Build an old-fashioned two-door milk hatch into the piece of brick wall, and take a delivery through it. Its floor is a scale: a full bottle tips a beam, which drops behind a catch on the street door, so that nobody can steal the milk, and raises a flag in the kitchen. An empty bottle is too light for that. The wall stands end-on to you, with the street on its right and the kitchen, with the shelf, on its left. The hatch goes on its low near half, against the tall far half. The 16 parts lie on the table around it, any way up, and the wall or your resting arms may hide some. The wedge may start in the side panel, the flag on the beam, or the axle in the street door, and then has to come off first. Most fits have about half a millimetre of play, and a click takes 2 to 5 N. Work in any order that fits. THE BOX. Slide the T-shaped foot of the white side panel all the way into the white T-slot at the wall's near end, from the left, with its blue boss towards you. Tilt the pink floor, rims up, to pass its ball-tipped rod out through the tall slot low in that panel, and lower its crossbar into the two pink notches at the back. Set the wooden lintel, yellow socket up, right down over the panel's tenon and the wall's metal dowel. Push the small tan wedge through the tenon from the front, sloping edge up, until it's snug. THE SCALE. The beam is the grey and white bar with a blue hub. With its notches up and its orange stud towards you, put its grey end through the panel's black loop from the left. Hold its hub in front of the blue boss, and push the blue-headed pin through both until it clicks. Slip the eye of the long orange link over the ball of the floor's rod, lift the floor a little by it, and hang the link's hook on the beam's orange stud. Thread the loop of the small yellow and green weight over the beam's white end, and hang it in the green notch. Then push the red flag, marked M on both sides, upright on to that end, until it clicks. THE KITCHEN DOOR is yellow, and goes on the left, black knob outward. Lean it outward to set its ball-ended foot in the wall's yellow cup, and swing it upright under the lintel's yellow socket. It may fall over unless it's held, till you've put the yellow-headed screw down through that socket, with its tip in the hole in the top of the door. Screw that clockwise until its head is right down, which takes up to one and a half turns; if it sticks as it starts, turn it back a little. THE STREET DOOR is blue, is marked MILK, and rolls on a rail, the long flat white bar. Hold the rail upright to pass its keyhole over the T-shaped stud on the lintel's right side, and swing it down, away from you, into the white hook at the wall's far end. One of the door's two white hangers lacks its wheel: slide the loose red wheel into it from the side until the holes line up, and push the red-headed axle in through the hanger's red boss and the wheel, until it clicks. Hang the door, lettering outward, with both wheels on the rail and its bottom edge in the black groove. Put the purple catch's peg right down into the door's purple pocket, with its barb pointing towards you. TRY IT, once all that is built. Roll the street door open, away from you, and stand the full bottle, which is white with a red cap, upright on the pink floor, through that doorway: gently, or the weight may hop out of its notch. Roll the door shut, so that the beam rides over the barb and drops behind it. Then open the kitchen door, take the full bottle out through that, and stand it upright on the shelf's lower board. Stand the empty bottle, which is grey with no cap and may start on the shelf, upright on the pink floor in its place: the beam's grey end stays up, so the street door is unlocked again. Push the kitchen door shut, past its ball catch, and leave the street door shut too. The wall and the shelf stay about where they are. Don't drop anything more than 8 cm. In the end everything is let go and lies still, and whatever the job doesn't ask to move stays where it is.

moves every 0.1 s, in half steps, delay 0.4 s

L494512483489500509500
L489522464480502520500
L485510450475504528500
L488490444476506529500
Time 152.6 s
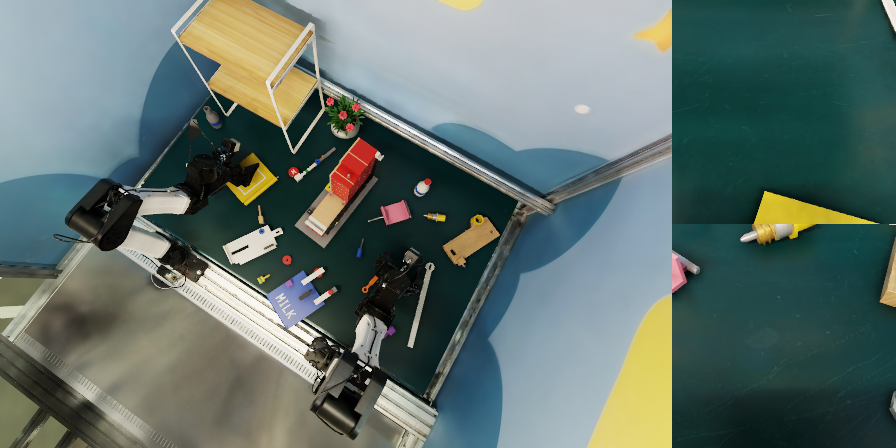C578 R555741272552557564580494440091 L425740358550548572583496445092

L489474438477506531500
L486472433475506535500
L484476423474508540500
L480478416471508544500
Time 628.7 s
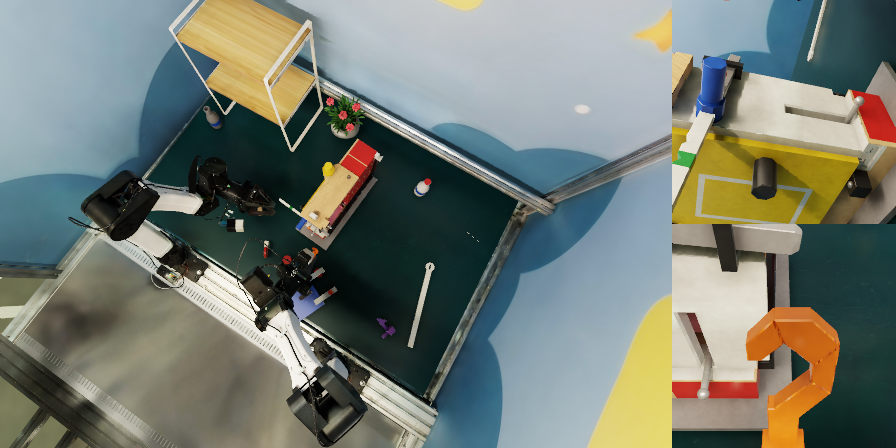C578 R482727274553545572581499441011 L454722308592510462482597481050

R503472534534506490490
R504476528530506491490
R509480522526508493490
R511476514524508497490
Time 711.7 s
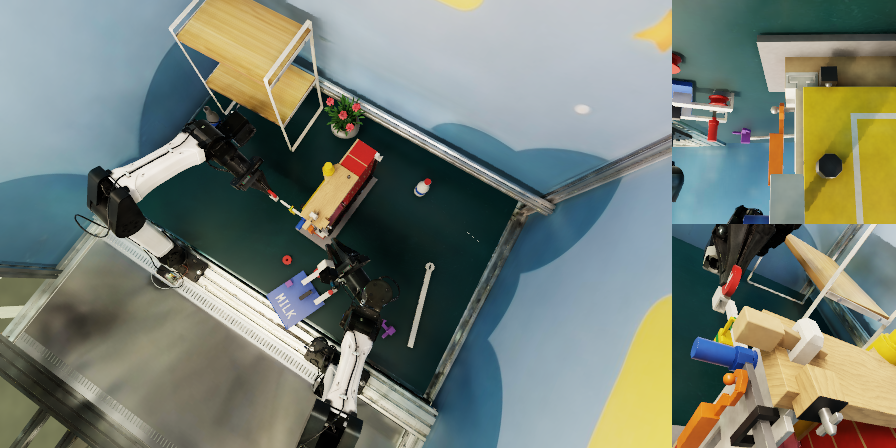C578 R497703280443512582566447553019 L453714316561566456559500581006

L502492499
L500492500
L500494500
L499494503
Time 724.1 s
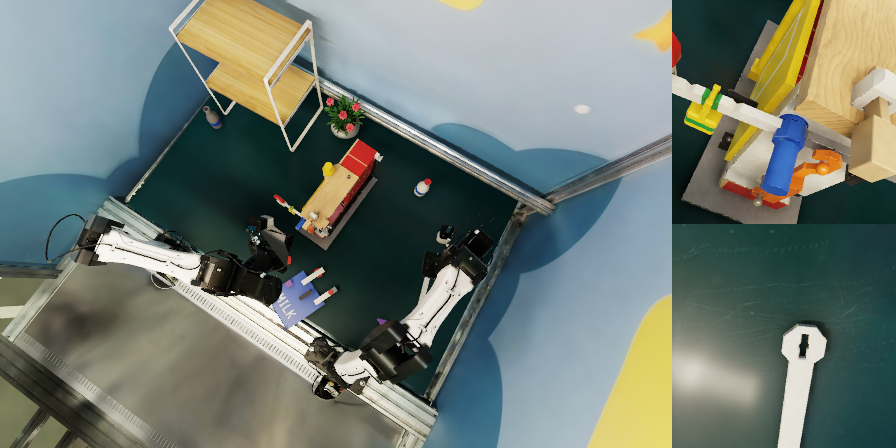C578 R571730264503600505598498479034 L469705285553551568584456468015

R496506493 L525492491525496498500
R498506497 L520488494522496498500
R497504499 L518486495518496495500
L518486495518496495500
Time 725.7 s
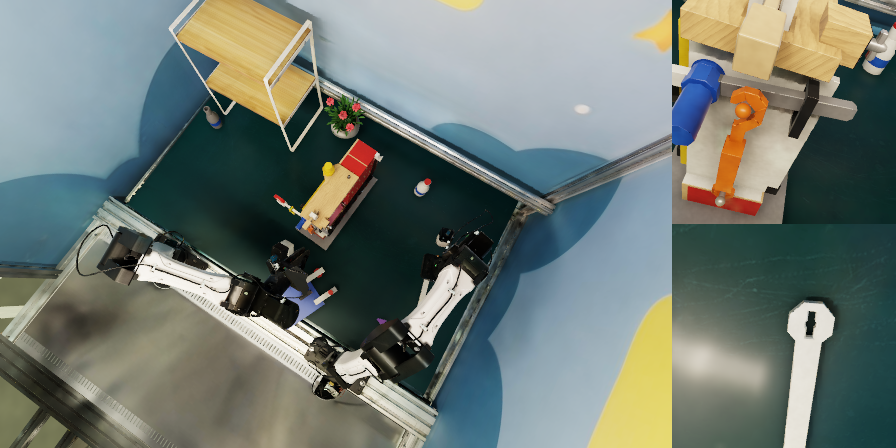C578 R570730262501600501597500476034 L479712276556535575583470453015

hold
hold
hold
hold
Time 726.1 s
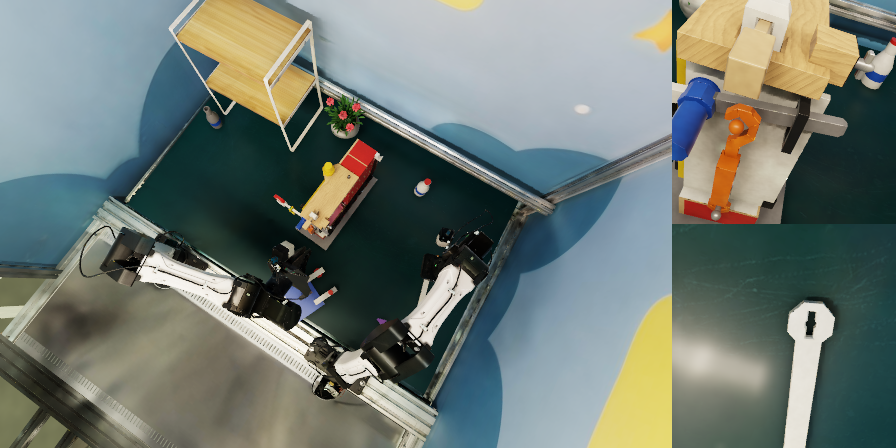C578 R570730262501600501597500476034 L480710277555531578583471453015

hold
R514526503505504497500
R528554506507508493500
R526554507507508493500
R525556503507510496500
R523552499505510497500
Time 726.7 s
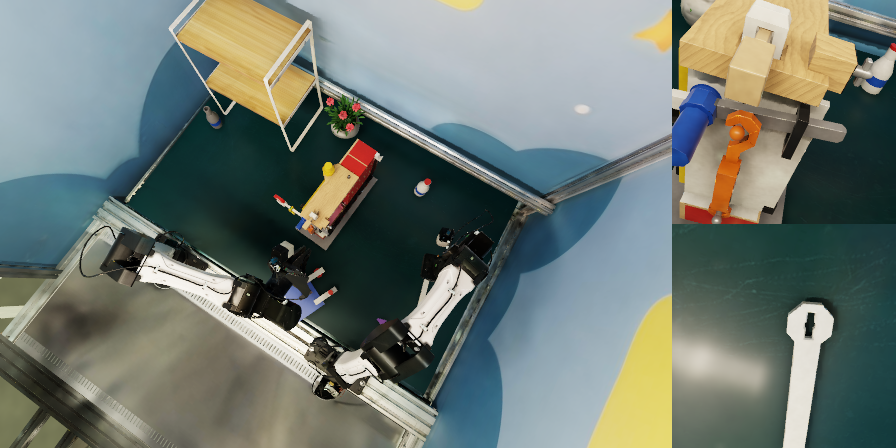C578 R570730262501600501597499477034 L480710277554530578583471453014

R518552495502510499500
R512542497502508499500
R507534496500506500500
R503528493
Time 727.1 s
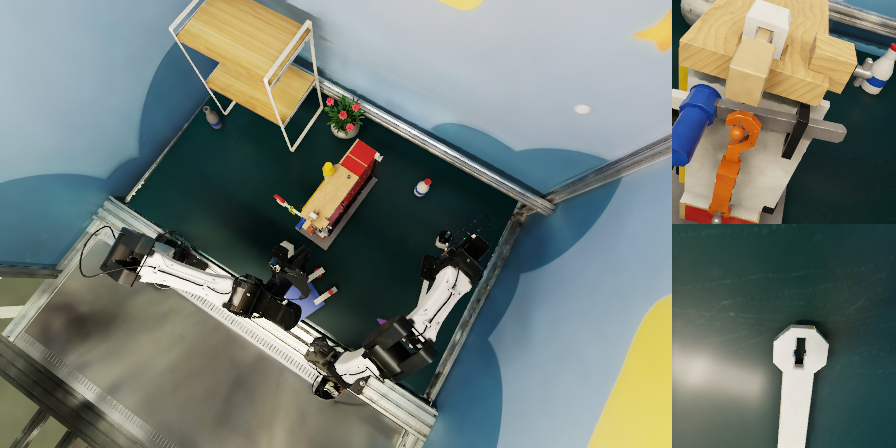C578 R573738262503600503597498474034 L480710277554530578583471453014

R503528493499504503500
R502528492
R502526492
R497524492498504504500
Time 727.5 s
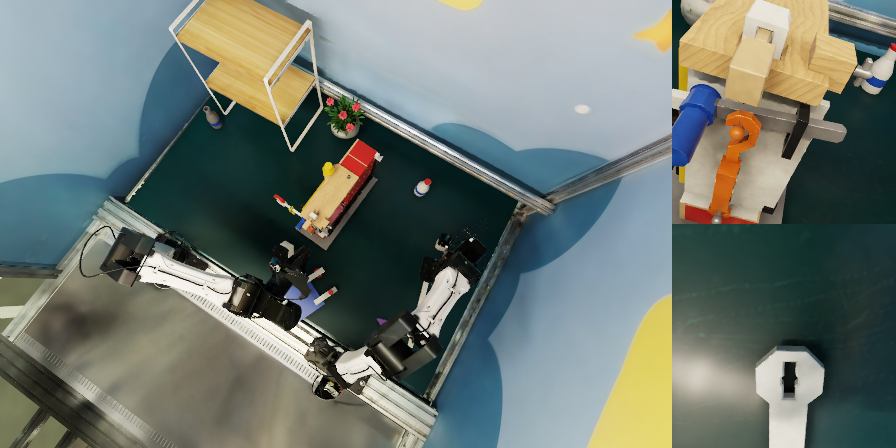C578 R573744261502600502596498472034 L480710277554530578583471453014

R496522493
R496524493
R496520493
R497514495
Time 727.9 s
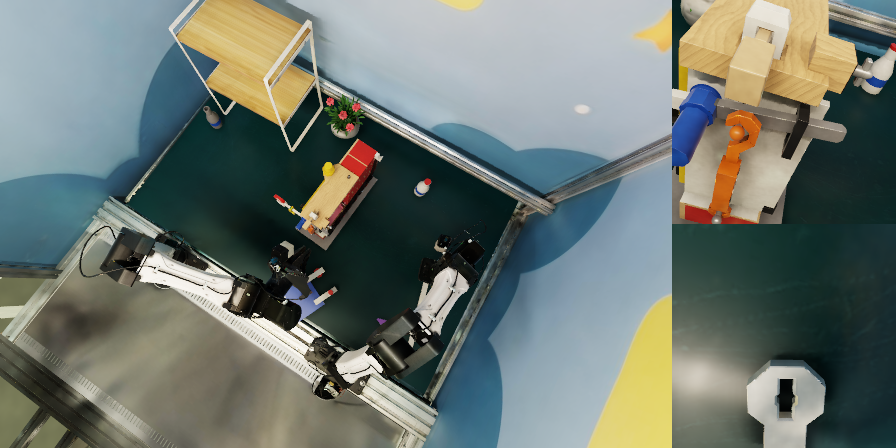C578 R574748260502600502596499471034 L480710277554530578583471453014

R500508496
R500506496
R498506497
R498506497
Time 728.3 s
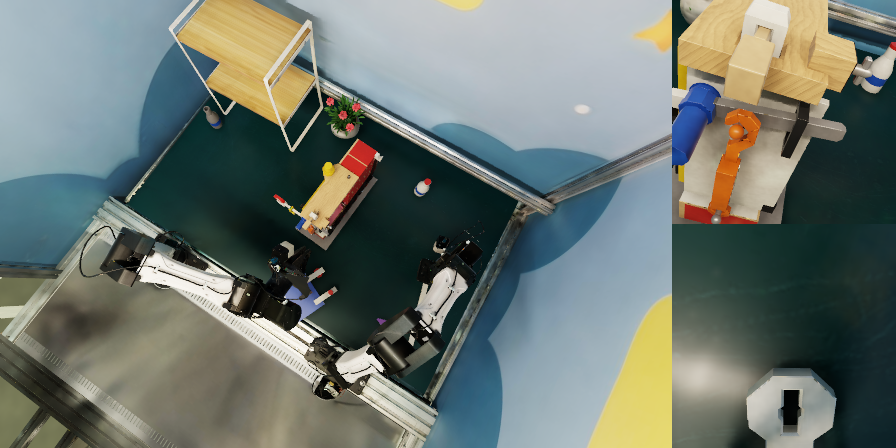C578 R573750260502600502596499471034 L480710277555530578583471453014

R498506497
R498504497
R499500498
hold
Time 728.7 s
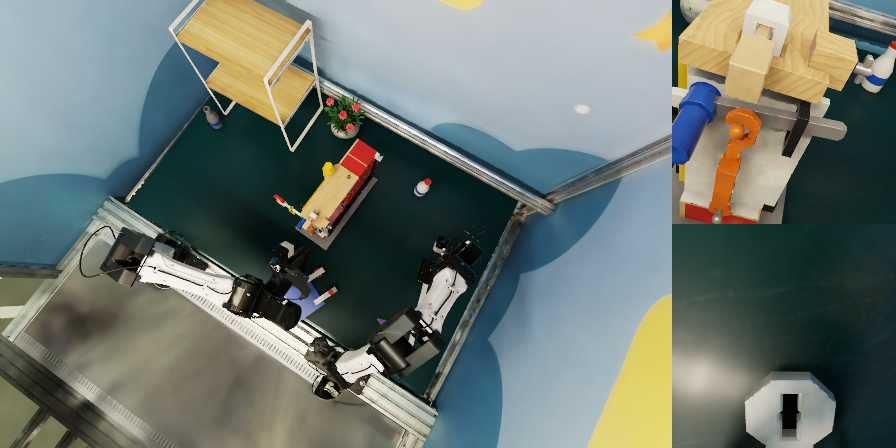C578 R573751260502600502595499470034 L480710277555530578583471453014

hold
R500500500500500500485
R500498500498500501485
R500498500498500501472
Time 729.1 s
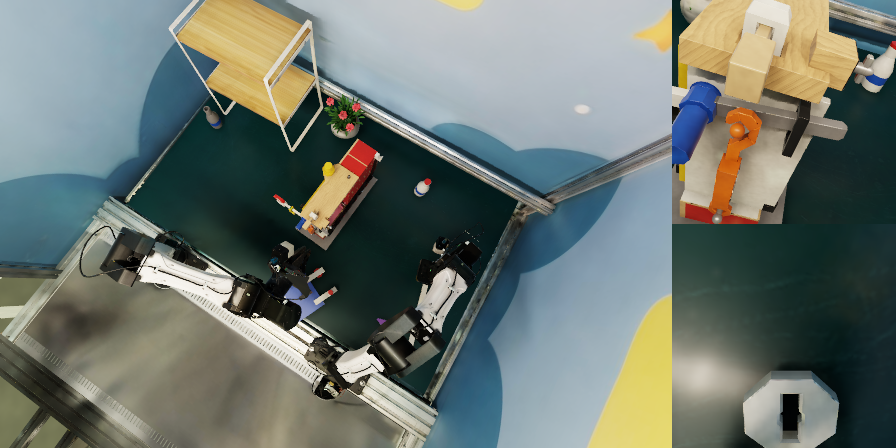C578 R573751259501600501595499470034 L480710277555530578583471453014

R500498500500500500480
R501498502500498500485
R501498502500498500485
R501498502500498500485
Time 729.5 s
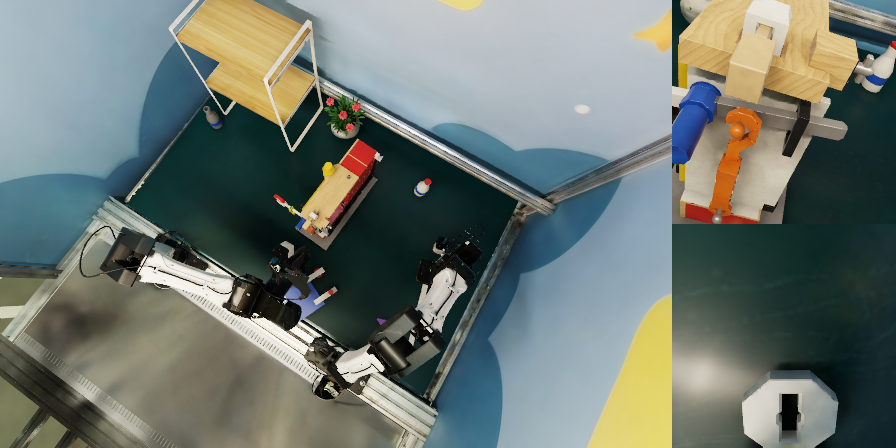C578 R573751259501600501595499469018 L480710277555530578583471453014

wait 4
R492478503498488501490
R483456506497478502490
R475458516500462500490
R472466523502450496490
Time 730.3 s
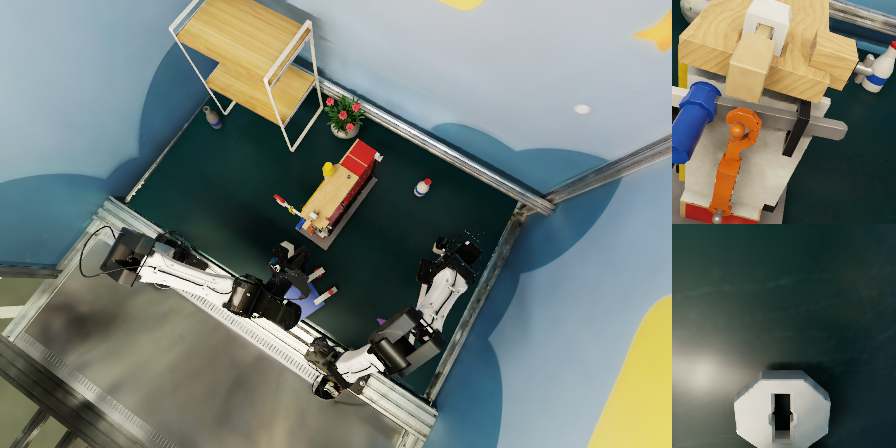C578 R573751259501600501595500469015 L480710277555530578583471453014

R462476529502442496490
R457478530502438496490
R458478527502438496490
R457478522504440495490
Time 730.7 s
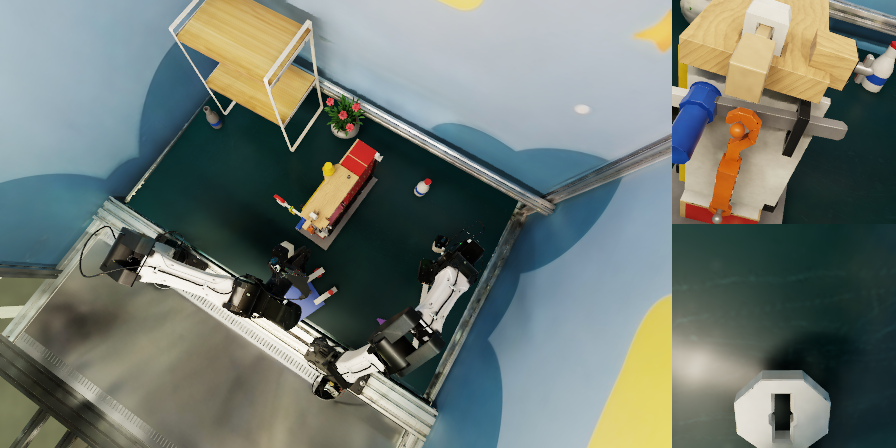C578 R572749260499600500598501478015 L480710277555530578583471453014

R457476522504440495490
R458474524504440495490
R461474527507440496490
R459476526507440496490
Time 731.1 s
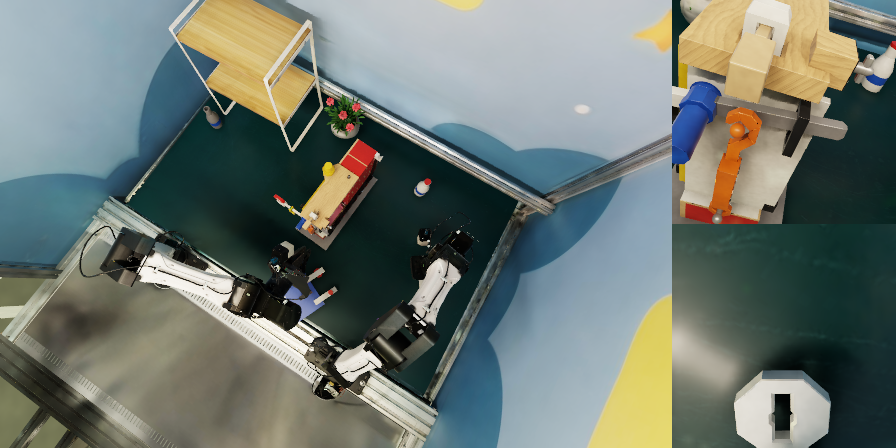C578 R568749264499600499600501503015 L480710277555530578583471453014

R458476524507440496490
R459476526507440496490
R460476530508440495490
R463476531508444495490
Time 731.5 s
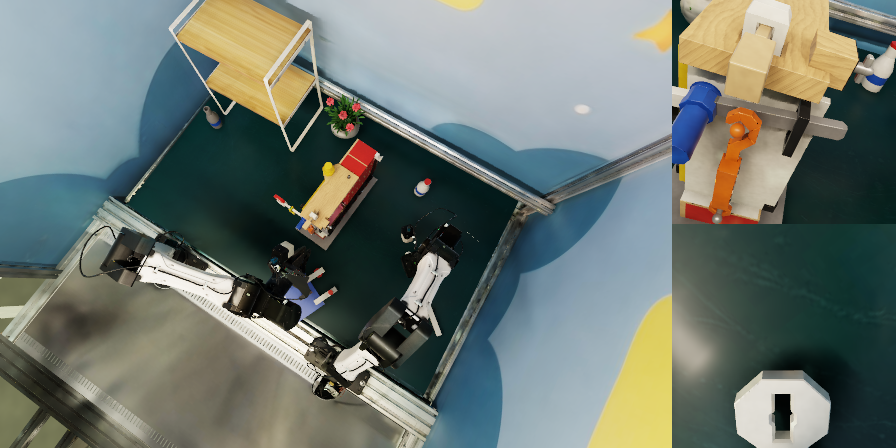C578 R561749268498600498594503533015 L480710277555530578583471453014

R473476524508458495490
R480482517508468495490
R485488514508478495490
R486494511507482496490
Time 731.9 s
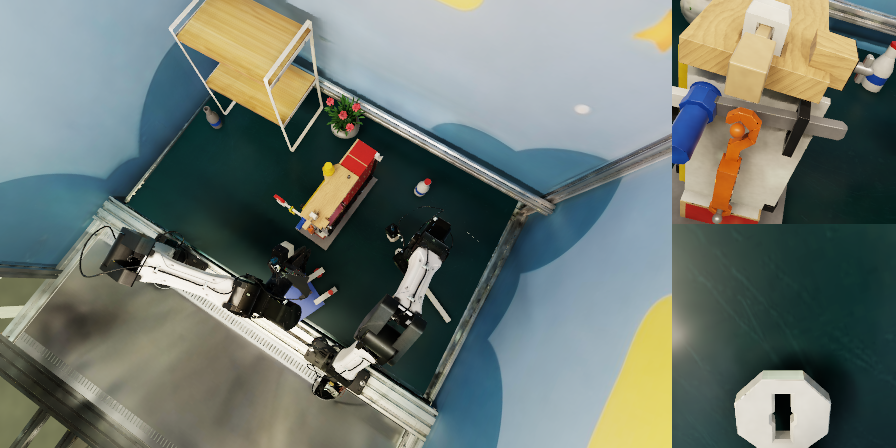C578 R556749271498600498581503558015 L480710277555530578583471453014

R484496512507484496490
R486498509505488497490
R488502503503494498490
R490504499
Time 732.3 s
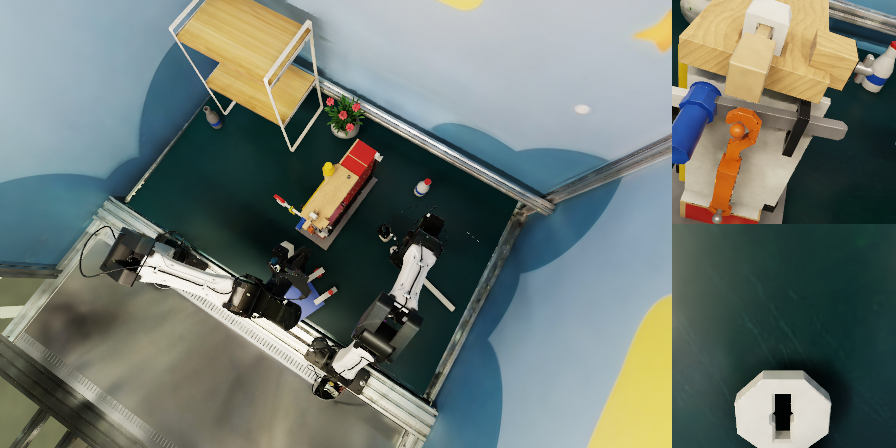C578 R554750274498600499572502569016 L480710277555530578583471453014

R490502499
R490500499
R491498501
R490498499
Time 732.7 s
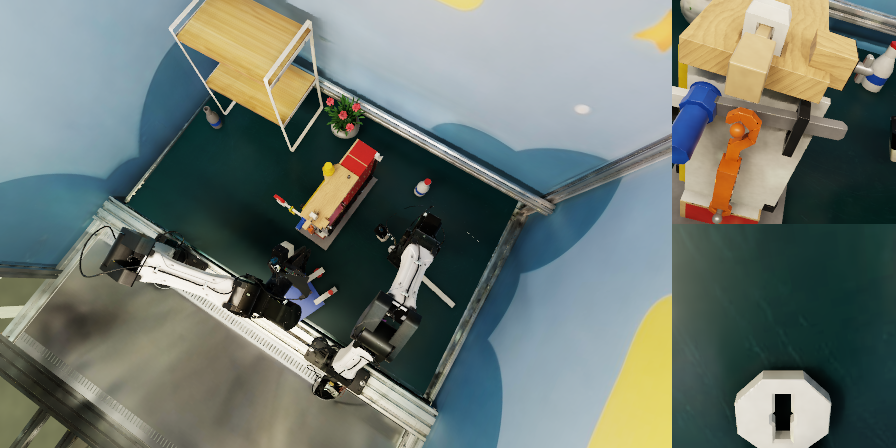C578 R553751274499600500570501572016 L480710277555530578583471453014

R491498501
R490498499
R490498499
R491498501
R493498500
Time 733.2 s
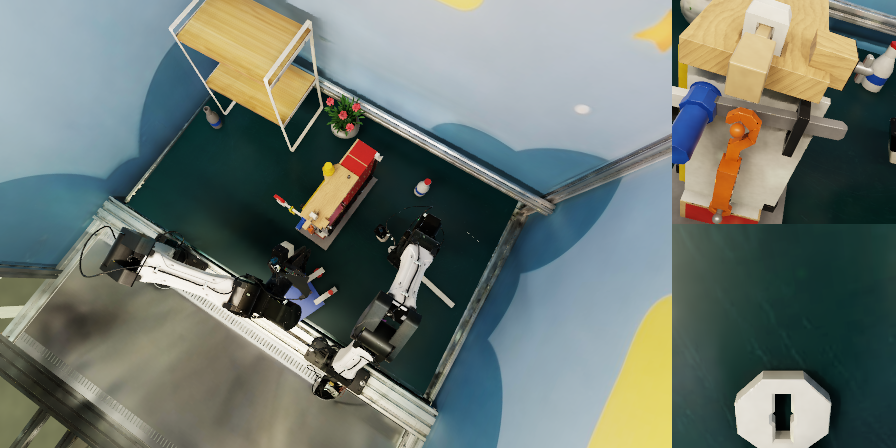C578 R553751274499600500570501572016 L480710277555530578583471453014

R494498499
R496498498
R498498497
R498498497
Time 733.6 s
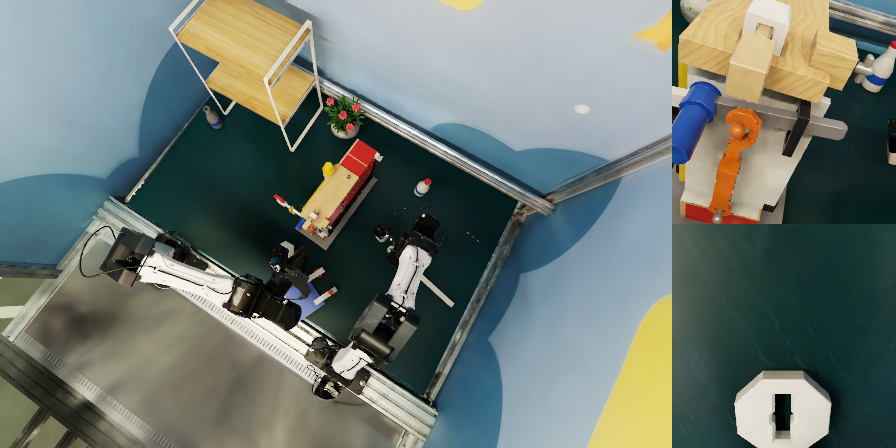C578 R552751275500600501569499572016 L480710277555530578583471453014

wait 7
R500498496498500501514
R498498494498500501511
R500484493498500501521
R504468495500502500511
R509450504503502498507
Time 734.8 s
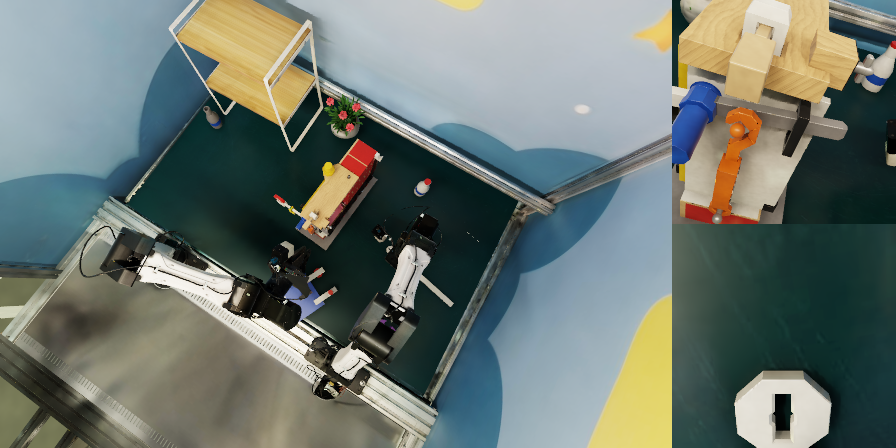C578 R551751274499600501569500573016 L480710277555530578583471453014

R516434514507502496500
R518442521510502494500
R516460518508502495500
R512480511505502497500
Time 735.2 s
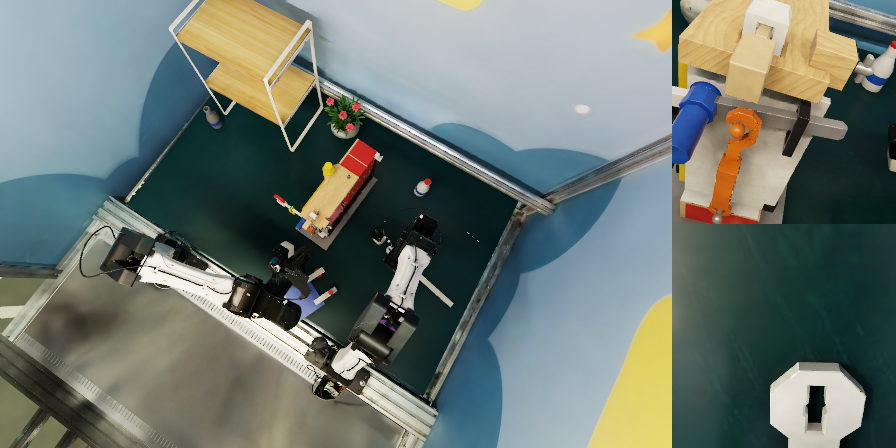C578 R550750272497600497568504573037 L480710277555530578583471453014

R514488510
R514488515507502496500
R516488518507502496500
R513490518507500496500
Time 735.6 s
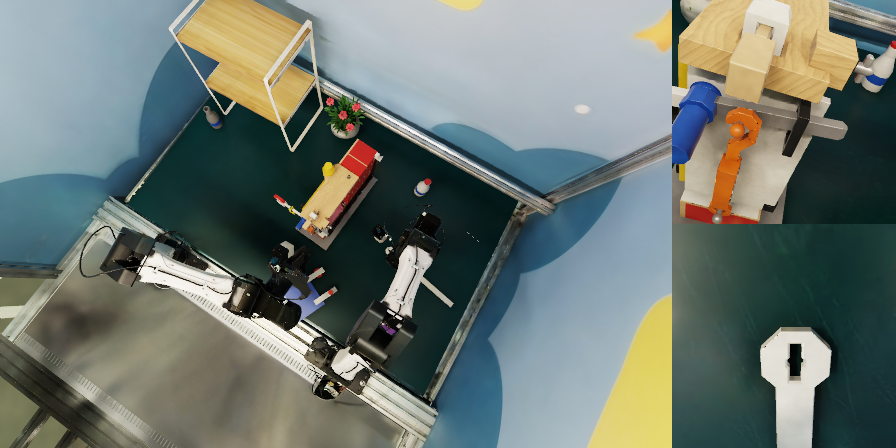C578 R550744272498600498568503573037 L480710277555530578583471453014

R511494514505500497500
R506500506
R505502504
R504502502
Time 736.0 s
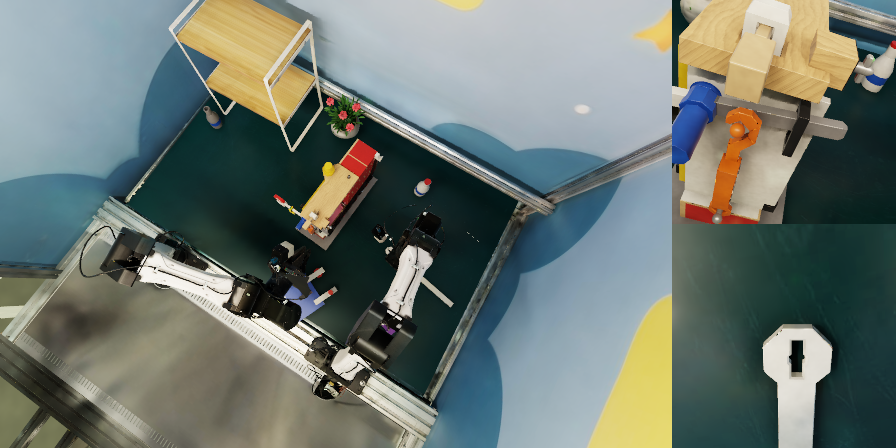C578 R550743273498600499568502573037 L480710277555530578583471453014

R504504502
R503504501
R502504499
R502504499
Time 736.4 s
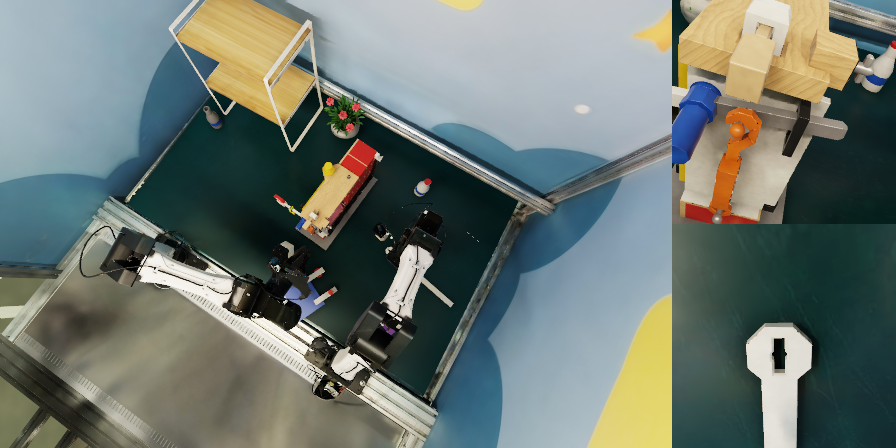C578 R551742274499600500568500573037 L480710277555530578583471453014

R501504497
R501504497
hold
hold
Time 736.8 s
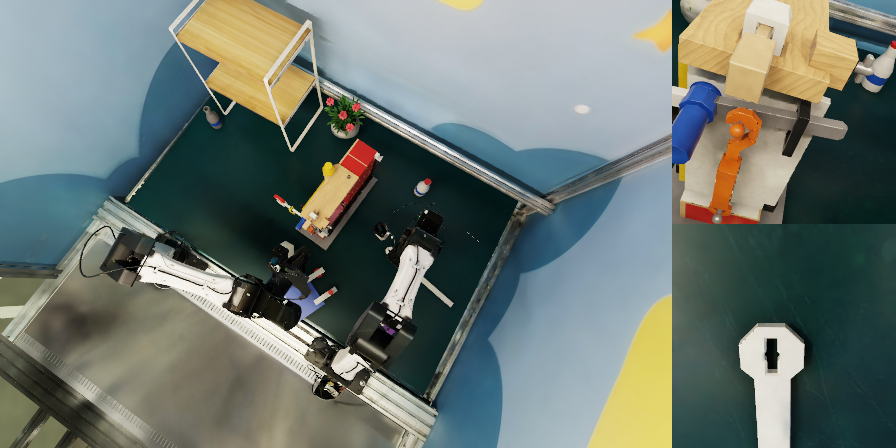C578 R551742275500600501568500573037 L480710277555530578583471453014

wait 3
R499504498
hold
hold
R499504498500524500500
R499502498500546500500
R499502498501588502500
R499502498499622503500
R499502498500646504500
R499502498500658504500
R499500498502664503500
R497500499502666503500
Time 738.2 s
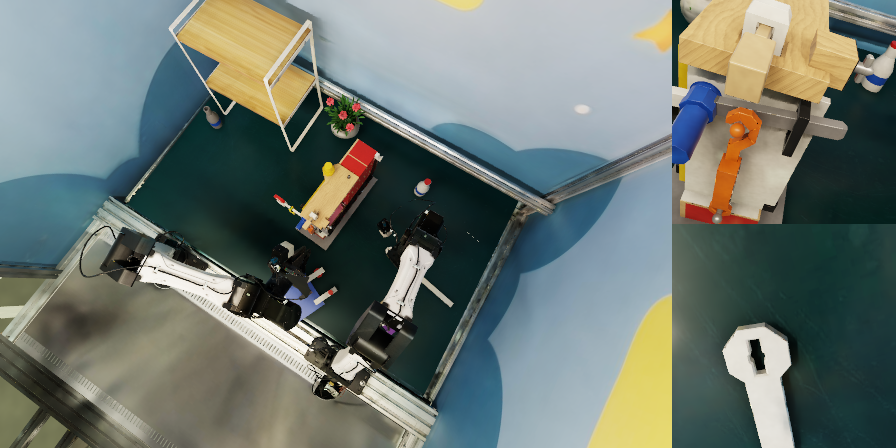C578 R551742275500600502583499556037 L480710277555530578583471453014

R497500499502668503500
R497500499502668503500
R497500499502668503500
R497500499502670503500
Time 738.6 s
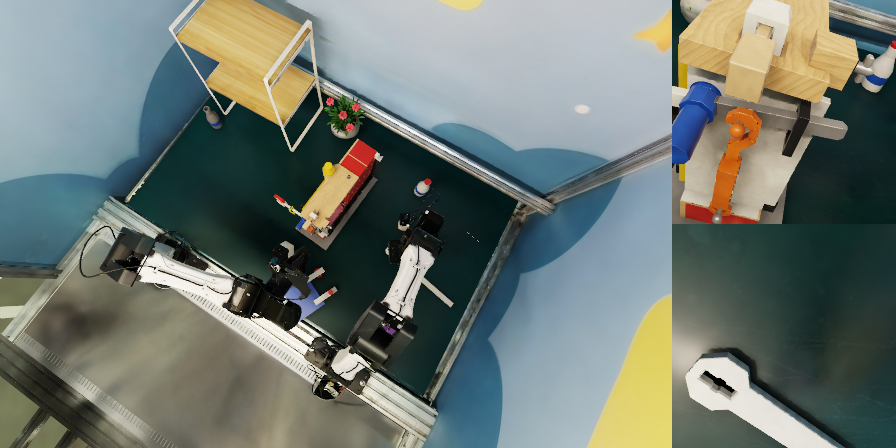C578 R551742275501600501599500488037 L480710277555530578583471453014

R497500499502670503500
R497500499502670503500
R497500499501670502500
R499500498499670503500
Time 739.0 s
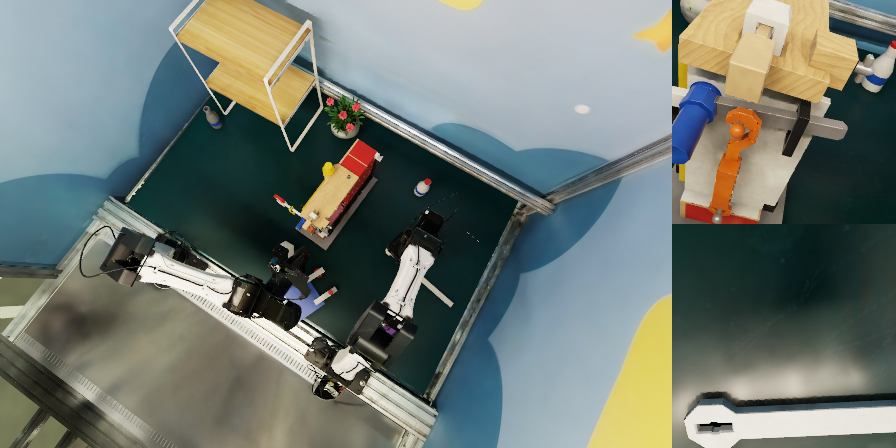C578 R551742276501600501562500422037 L480710277555530578583471453014

R499500498501646502500
R499500498501624502500
R499500498500584500500
R499500498500552500500
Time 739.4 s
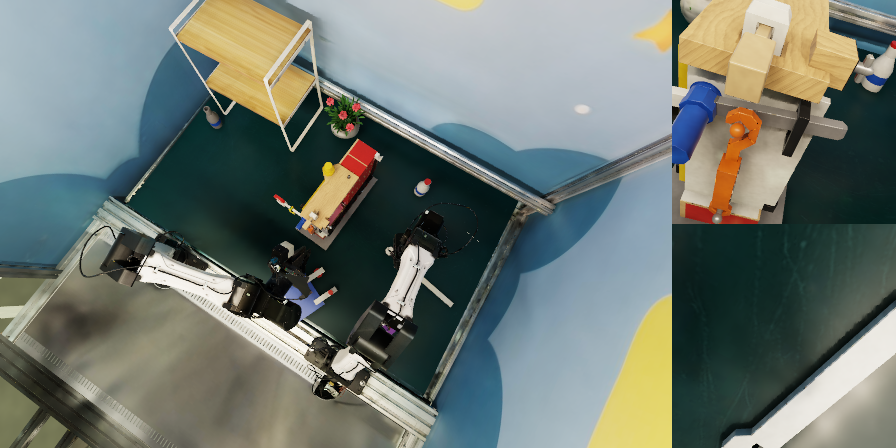C578 R551742277501600501489501401037 L480710277555530578583471453014

R501500497499528498500
R501500497499516498500
R501500497499510498500
R501500497499508498500
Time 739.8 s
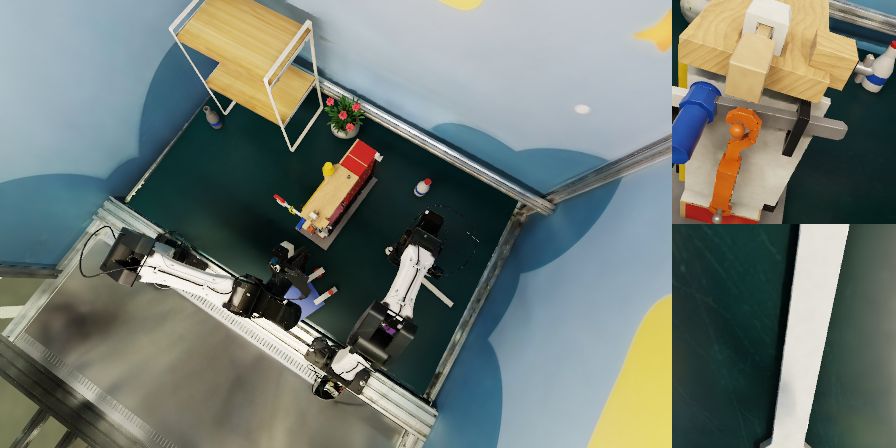C578 R551742277500600500439500421037 L480710277555530578583471453014

hold
hold
hold
hold
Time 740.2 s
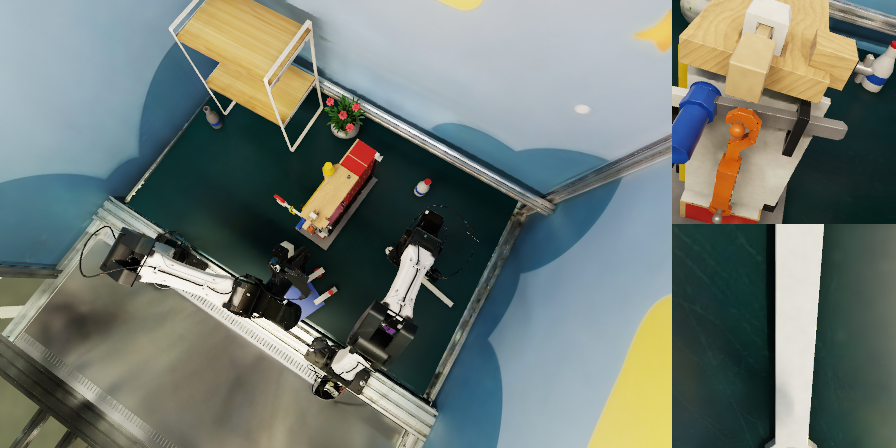C578 R551742277500600500433500426037 L480710277555530578583471453014

R497514499500496496500
R498526504500494496500
R499526506501494494500
R500522507502494496500
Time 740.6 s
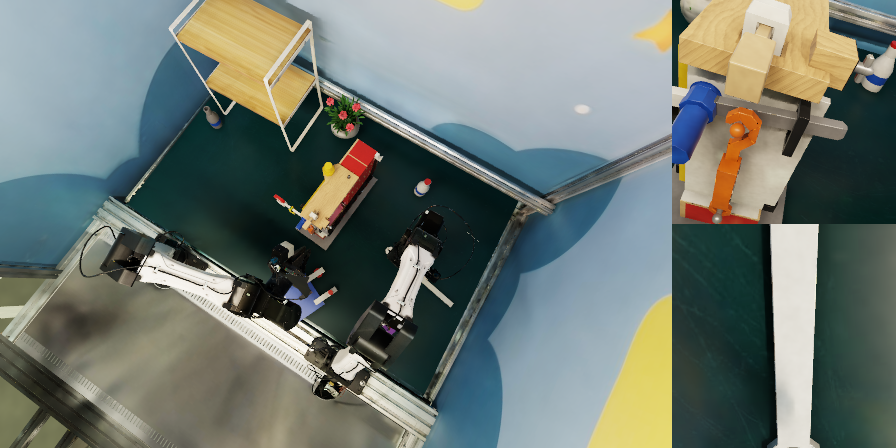C578 R551742277500600500431500428037 L480710277555530578583471453014

R499524506501494497500
R497524502499494498500
R496522500497494499500
R494524499497494499500
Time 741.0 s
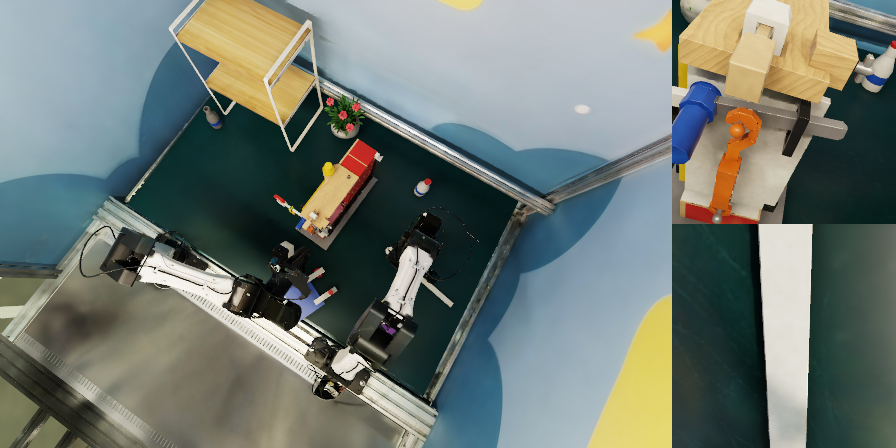C578 R551745276501600500431501428037 L480710277555530578583471453014

R494524499496494500500
R493524497496494500500
R496518500497494502500
R496512500
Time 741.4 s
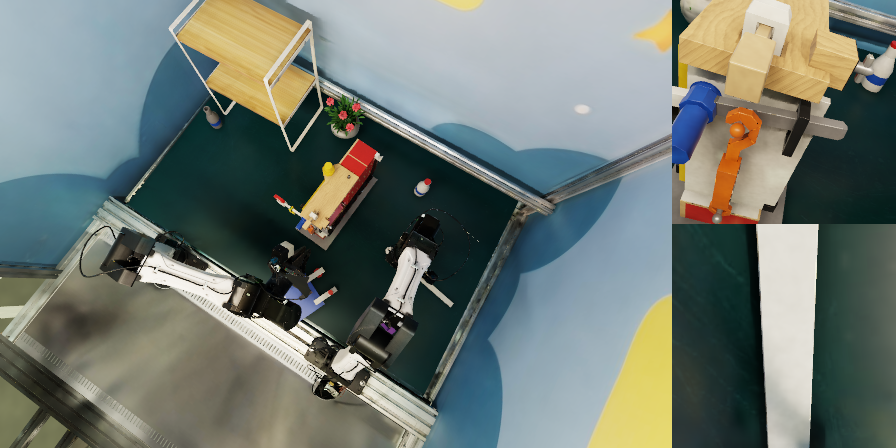C578 R551748276502600500431502427037 L480710277555530578583471453014

R497508502
R497506502
R497506502
R497506502
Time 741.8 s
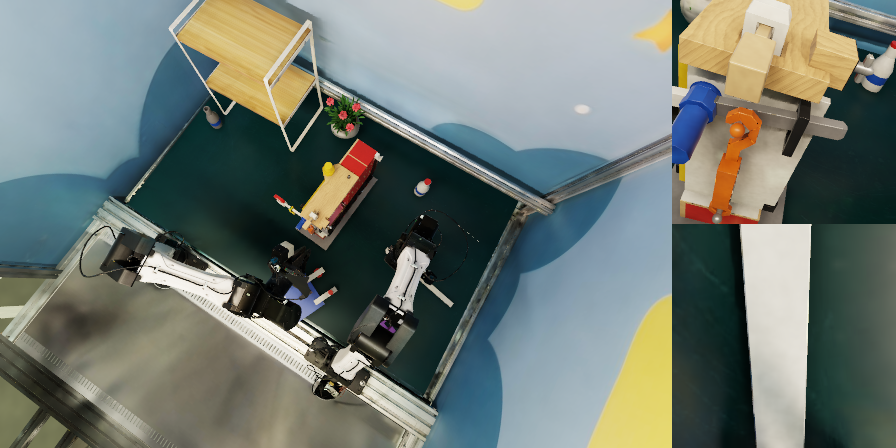C578 R551750276501600499431500427037 L480710277555530578583471453014

R497502502
hold
hold
hold
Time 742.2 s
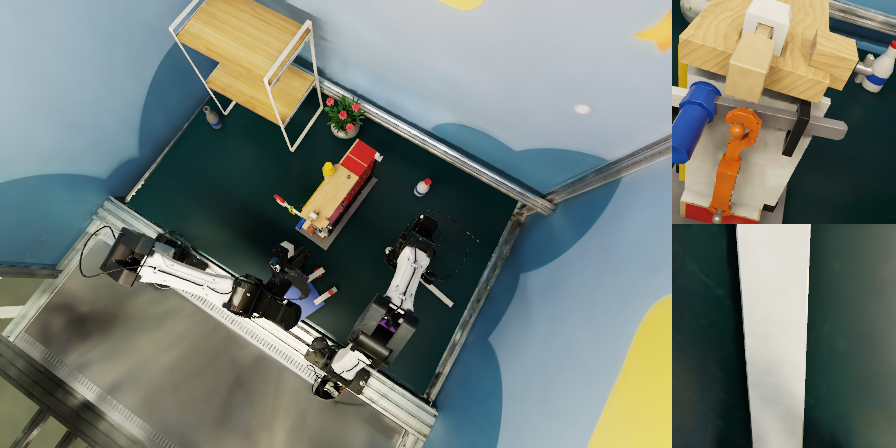C578 R551751276501600498432499427037 L480710277555530578583471453014

R499500506502500499482
R498500508502500499482
R497500507502502499470
R500500504500502500480
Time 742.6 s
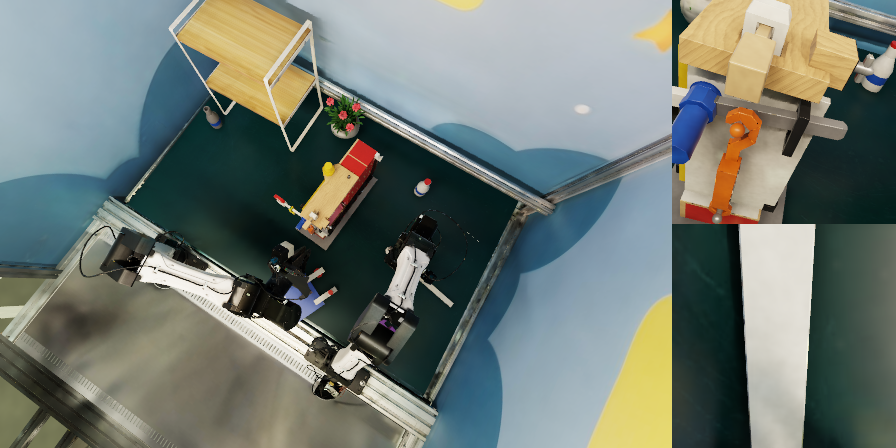C578 R551751276501600498433499426037 L480710277555530578583471453014

R501498502500502500485
R501498502500504500485
R501498502500504500485
hold
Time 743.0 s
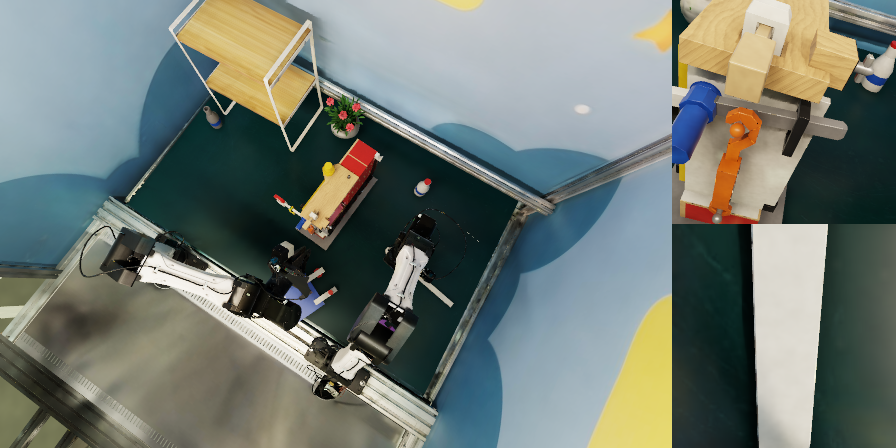C578 R550751276501600499434500425016 L480710277555530578583471453014

hold
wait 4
R501470502504494495490
R500440504507488493490
R497430514515478483490
